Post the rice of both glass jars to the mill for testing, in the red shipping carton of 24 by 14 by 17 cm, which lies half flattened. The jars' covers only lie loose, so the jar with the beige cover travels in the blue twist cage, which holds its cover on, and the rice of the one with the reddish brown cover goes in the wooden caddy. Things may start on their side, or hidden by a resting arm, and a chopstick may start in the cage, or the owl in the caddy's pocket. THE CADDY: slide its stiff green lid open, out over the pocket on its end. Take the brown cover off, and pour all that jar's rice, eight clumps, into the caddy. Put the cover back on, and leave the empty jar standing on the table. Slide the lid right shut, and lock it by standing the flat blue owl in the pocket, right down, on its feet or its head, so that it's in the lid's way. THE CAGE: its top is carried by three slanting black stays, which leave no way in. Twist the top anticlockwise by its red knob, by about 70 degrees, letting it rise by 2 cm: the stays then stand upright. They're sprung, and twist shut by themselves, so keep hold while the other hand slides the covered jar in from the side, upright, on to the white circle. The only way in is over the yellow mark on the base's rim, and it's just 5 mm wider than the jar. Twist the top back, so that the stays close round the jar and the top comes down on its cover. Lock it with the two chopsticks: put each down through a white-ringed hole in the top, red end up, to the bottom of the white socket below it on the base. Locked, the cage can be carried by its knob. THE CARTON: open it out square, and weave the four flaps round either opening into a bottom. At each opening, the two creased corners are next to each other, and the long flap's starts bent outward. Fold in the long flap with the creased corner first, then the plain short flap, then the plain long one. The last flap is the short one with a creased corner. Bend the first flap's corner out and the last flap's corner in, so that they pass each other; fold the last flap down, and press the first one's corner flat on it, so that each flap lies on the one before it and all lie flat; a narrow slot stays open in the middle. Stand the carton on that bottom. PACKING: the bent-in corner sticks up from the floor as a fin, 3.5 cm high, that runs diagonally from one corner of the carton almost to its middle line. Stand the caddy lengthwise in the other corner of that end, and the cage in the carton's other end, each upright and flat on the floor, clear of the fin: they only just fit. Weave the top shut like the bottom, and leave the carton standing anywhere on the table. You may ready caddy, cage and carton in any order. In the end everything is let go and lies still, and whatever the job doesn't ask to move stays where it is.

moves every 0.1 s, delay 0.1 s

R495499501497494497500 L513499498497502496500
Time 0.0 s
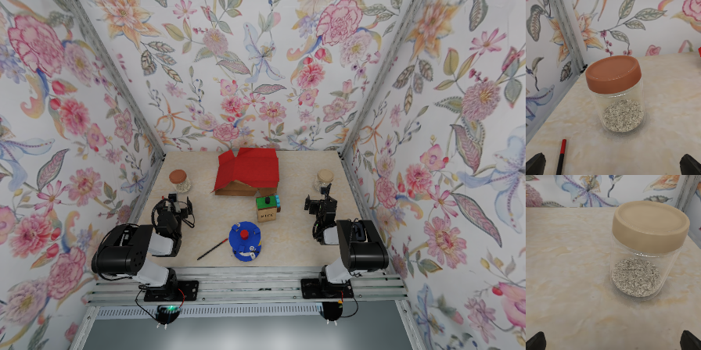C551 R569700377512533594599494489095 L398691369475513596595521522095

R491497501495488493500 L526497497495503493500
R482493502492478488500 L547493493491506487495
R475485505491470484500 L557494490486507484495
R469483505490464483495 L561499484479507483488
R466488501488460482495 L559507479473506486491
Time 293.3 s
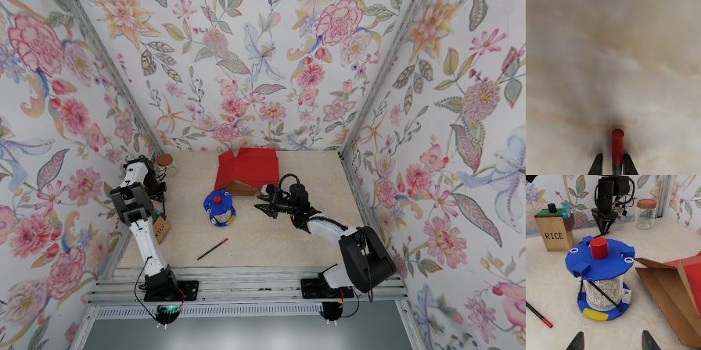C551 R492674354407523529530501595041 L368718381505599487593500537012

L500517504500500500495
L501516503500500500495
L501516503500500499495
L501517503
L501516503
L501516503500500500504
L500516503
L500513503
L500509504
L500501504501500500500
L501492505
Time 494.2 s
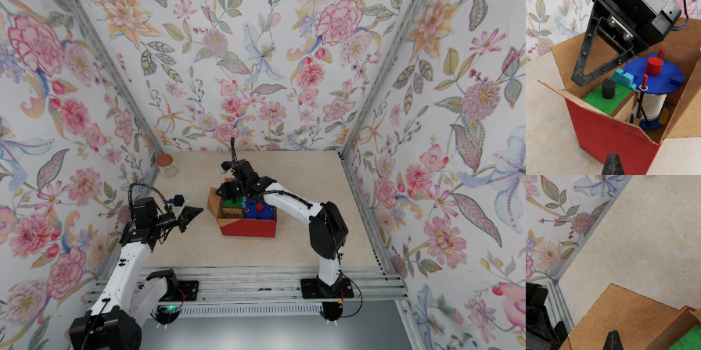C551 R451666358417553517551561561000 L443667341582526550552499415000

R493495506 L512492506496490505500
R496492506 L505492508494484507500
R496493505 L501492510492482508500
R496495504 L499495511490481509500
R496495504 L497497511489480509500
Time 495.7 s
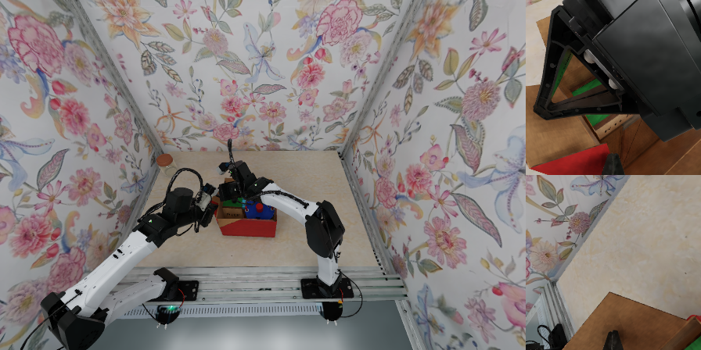C551 R449667359417553517552560561000 L455667344548564560579498439000

R506488502 L486501503498490504500
R514481501 L488499503499492503500
R523475499 L488487496501494502500
R529469495 L487476490502495501500
R543461494 L485469484502495501500
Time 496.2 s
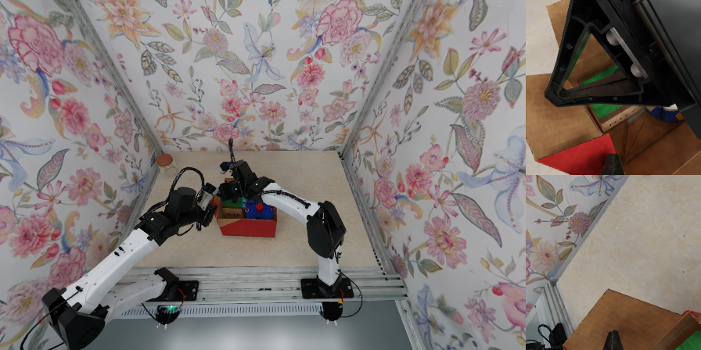C551 R451665359417554518552561560000 L453668344543567561582499443000

R553458492 L485466481502496500500
R561465489504497499500 L488470469500496501500
R564473486507497497500 L491475458498497503500
R565487479513496492500 L503490463491504509500
R564495477519496489500 L510503477485509515500
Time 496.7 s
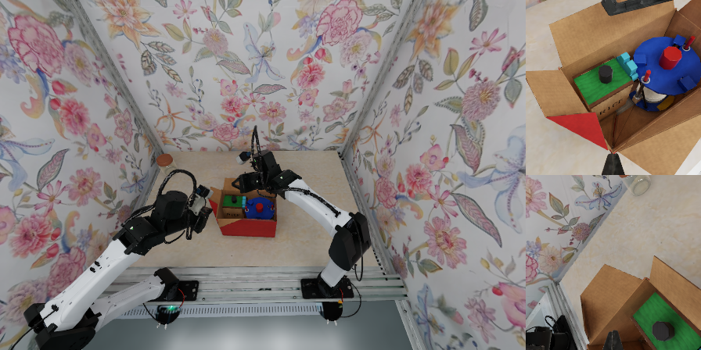C551 R472652360417551524553557562000 L454656332547565560579499439000

R565500476524497487500 L515518492481511519500
R566500479528498486500 L520533496478515522500
R567500483530499486500 L513536490485512516500
R567500485531499485500 L505530487493508509500
R565504487529499486500 L499520484499504502500
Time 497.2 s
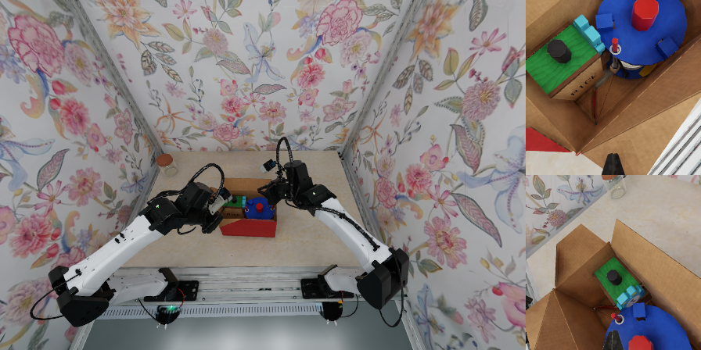C551 R498651352424552539559529575000 L462665330539585536569499428000

R563508488526499487500 L498518487
R553518492517498490500 L501511493503500497500
R542525494510495494500 L502509497505498496500
R517531495505493497500 L503506501506497495500
R499533494503492499500 L504504504507496495500
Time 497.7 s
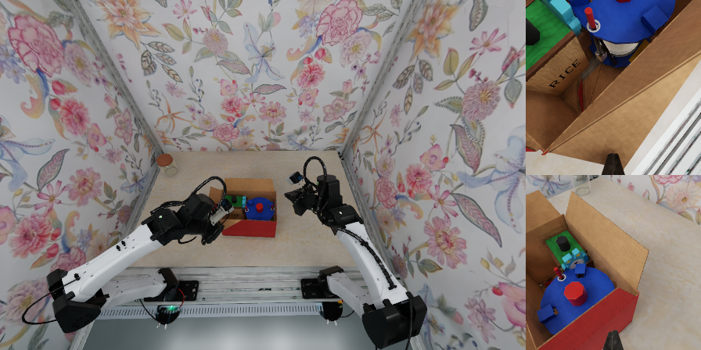C551 R523658351433550556566503575000 L463672324541585534565498424000

R489517493504492500500 L504503507508496495500
R491499496506494501500 L504503509508495494500
R495488499507496502500 L502501508507496496500
R497489498505497502500 L501498508505496497500
R497492497503497502500 L511481497505495497500
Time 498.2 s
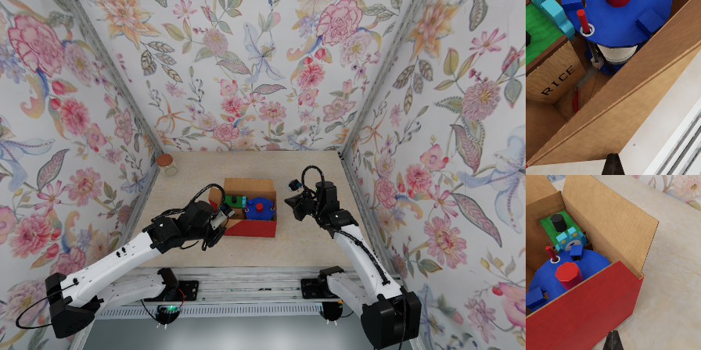C551 R522666350432550553562502578000 L464676324546580538565498424000

R497494496502497501500 L522467486506495496500
R497495496502497501500 L538464486513491489500
R497495496502497501500 L543470495518483484500
R497495496502497501500 L545483506522476480500
R498495495501497501500 L548487514524472476500
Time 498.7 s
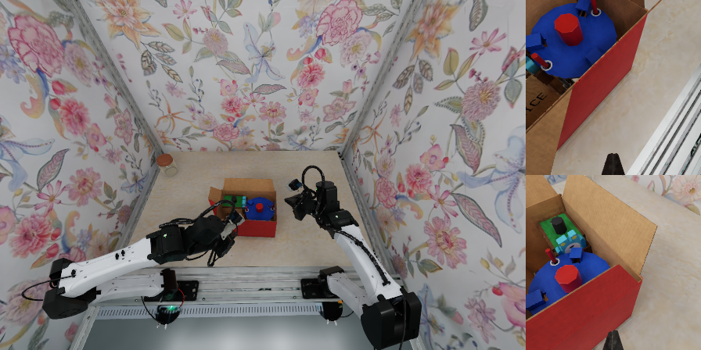C551 R522665350432550554562501578000 L479668315554571545563501422000

R498495495501497501500 L537493524520475479500
R498496496 L526494531515479481500
R498496496 L512488529510483485500
R499496496 L504485522507488488500
R499496496 L500484515505491491500
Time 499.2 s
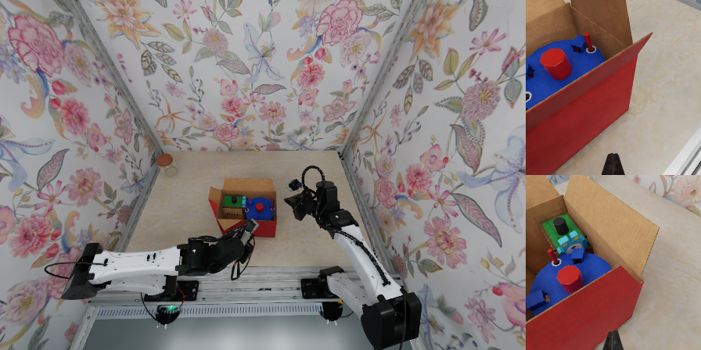C551 R522665350431549553562501579000 L492673318555554563574503433000

R499496496 L497489513504492494500
R499496496 L495491511503492496500
R499496497 L494493510503493497500
R499497497 L494494510503493498500
R499498498 L494494510503493498500
